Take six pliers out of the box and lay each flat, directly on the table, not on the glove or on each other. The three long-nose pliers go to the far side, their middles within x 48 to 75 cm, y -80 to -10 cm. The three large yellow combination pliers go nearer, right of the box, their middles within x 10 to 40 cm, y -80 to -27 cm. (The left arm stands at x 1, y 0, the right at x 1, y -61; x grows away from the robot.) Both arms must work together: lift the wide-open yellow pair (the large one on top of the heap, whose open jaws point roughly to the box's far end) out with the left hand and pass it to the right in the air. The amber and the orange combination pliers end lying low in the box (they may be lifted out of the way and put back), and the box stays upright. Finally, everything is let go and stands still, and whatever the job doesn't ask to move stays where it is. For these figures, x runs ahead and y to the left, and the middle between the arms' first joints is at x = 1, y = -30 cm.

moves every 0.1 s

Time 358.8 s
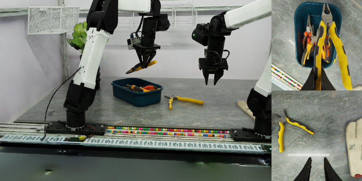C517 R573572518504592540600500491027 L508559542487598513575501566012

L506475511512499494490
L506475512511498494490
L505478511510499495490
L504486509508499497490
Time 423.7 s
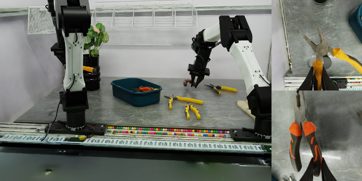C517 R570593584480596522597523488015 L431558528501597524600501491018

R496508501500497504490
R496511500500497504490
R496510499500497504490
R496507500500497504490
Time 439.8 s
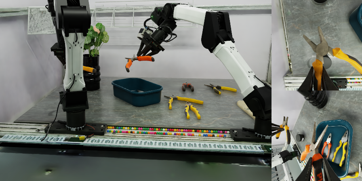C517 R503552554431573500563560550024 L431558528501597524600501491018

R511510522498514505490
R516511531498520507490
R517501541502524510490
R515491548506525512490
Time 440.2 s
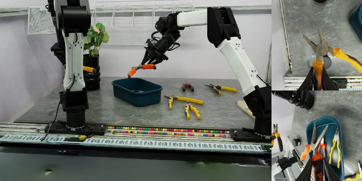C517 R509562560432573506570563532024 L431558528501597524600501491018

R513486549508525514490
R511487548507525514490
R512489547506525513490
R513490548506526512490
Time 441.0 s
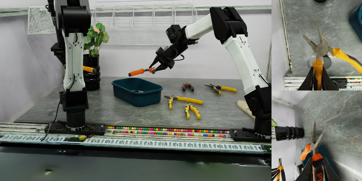C517 R518570581433563540567574497024 L431558528501597524600501491018

R518489550507527512490
R517496550507526511490
R517509547506524510490
R515527541504519507490
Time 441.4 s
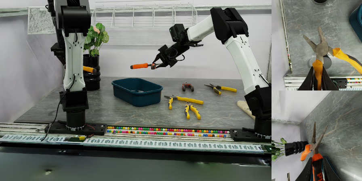C517 R522567592438555556558580485024 L431558528501597524600501491018

R514543536503514505490
R513551529502509502490
R511548525503506501490
R508537522505504501490
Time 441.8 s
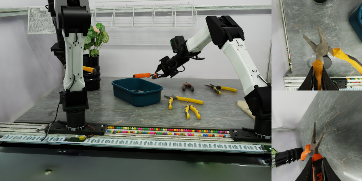C517 R525582597442557559556580478024 L431558528501597524600501491018

R506526520507504502490
R504518518507503502490
R504516516507503502490
R504516515506503501490
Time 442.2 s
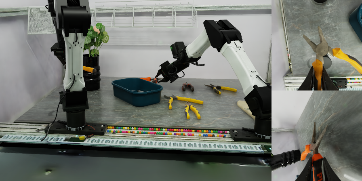C517 R526587599442555560555581479024 L431558528501597524600501491018

R504516513505502501490
R505517512505502500490
R505518511505502500490
R505518511505502500490
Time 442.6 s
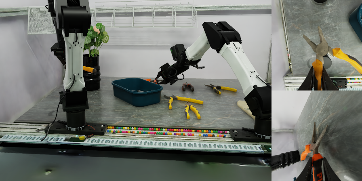C517 R526590600442554560555581479024 L431558528501597524600501491018

R505518510504502500490
R504515510504502500490
R505512510504502500490
R504510510504502500490
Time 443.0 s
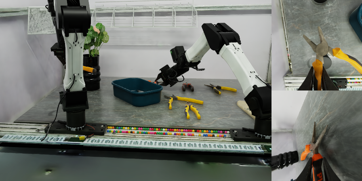C517 R526592600442555560555581479024 L431558528501597524600501491018

R504509510505502500490
R505509510504502500490
R505509510504502500490
R505509508503502500490
R504504506503502500490
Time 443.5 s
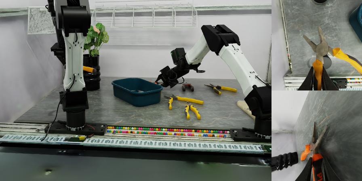C517 R526594602442552562554582481024 L431558528501597524600501491018

R503503503
R501503501
R501503500
R501502499
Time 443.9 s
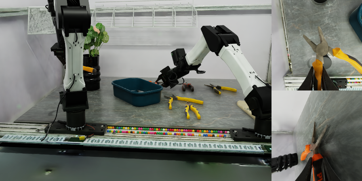C517 R527594603443551564553583482024 L431558528501597524600501491018

R500502499
R500502499
R500502498
R500502498
R500502498
R500502498
R500502498
R500502498
R500502499
R500502499
R500502499
R500502499
R500502499
R500502499499500499516
R500502499499500500516
R500502499499500500515
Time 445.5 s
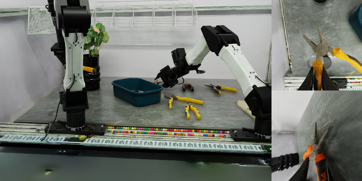C517 R526592603442549565553583484038 L431558528501597524600501491018

R501507497497500498500
R502507497497500498500
R502507497497500498500
R502506497497500498500
R503505497497500499500
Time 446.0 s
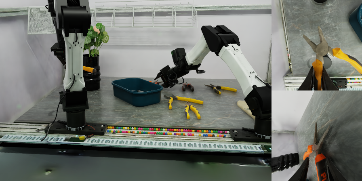C517 R526592603442549564553583484039 L431558528501597524600501491018

R507502496
R511499496
R516492495
R521485495
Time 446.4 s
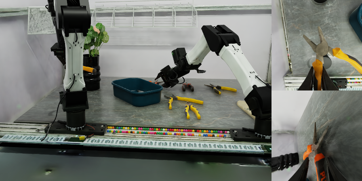C517 R528592603442551564553583482039 L431558528501597524600501491018

R519470495
R514455496
R503443492502497497500
R493432488504494495500
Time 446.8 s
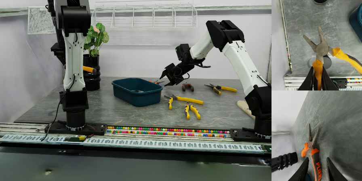C517 R533589600445559559557578475039 L431558528501597524600501491018

R485431481505490490495
R481436475506488486495
R481451477505489489500
R479460472503488487500
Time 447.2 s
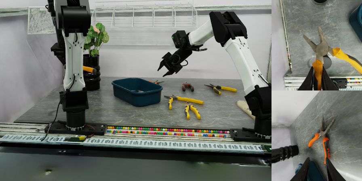C517 R529577593447565554568571482035 L431558528501597524600501491018

R482464471502488485500
R482464467502487482494
R480461464503486481494
R479465461503485480500
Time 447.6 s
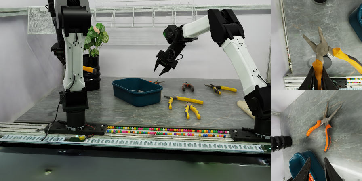C517 R523575583454577544582555489029 L431558528501597524600501491018

R481472461503486480500
R484479461502486479500
R486485462502487479500
R486488464501487479500
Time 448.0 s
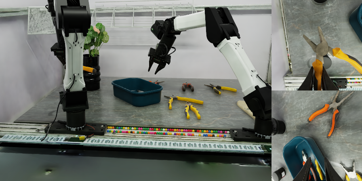C517 R517571570465586537593537503029 L431558528501597524600501491018

R485495465500487479500
R486502467499488479500
R490511470498490480500
R494515474497492482500
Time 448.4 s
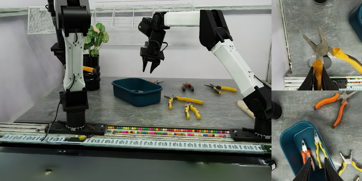C517 R511570559477592532597519516029 L431558528501597524600501491018

R498511484498495488500
R498505489500496490500
R497502491501496492500
R493501492501496493500
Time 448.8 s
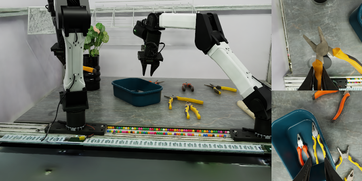C517 R512572555486595529598508520029 L431558528501597524600501491018

R491502491501496494500
R492504491500496495500
R494504491500497495500
R494503493500497495500
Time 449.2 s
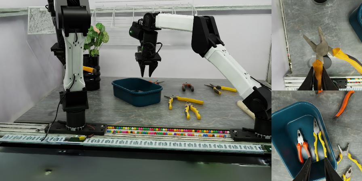C517 R510572552490596528597503524029 L431558528501597524600501491018

R493502495501498496500
R494503496501498497500
R496503496
R496502499
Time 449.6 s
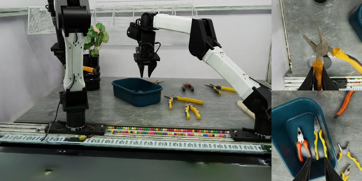C517 R510572550493596527597500526029 L431558528501597524600501491018

R495502501
R494501502
R494501502
R495501502
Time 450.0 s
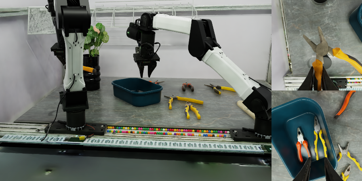C517 R509572550493596527597499526029 L431558528501597524600501491018

R496501501
R497500501
R498500502
R498500502
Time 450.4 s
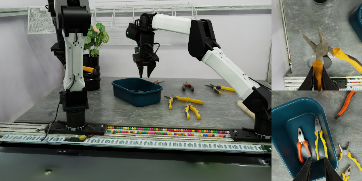C517 R509573550493596528596499526029 L431558528501597524600501491018

hold
hold
hold
hold
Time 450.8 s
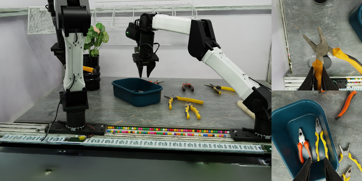C517 R508573551492595529596500526029 L431558528501597524600501491018

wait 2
R501514499500502500500
R501527498500503500500
R501532498500505501500
R494517504505505506500
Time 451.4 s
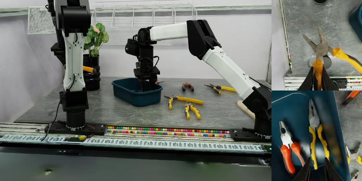C517 R512590547501598521597494524029 L431558528501597524600501491018

R489498510508504509500
R489490511509503509500
R490488511508502508500
R494492508506502506500
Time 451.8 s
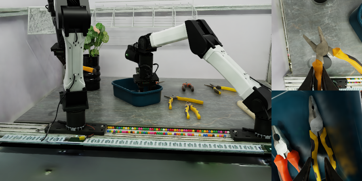C517 R510595549498597525598497522029 L431558528501597524600501491018

R495491507505501505500
R496490507504501505500
R496487506504501504500
R497490506503501504500
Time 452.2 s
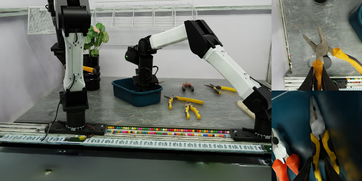C517 R509597550496596527598498521029 L431558528501597524600501491018

R498493505503501503500
R499495504502501503500
R499498504502501502500
R499500505502501502500
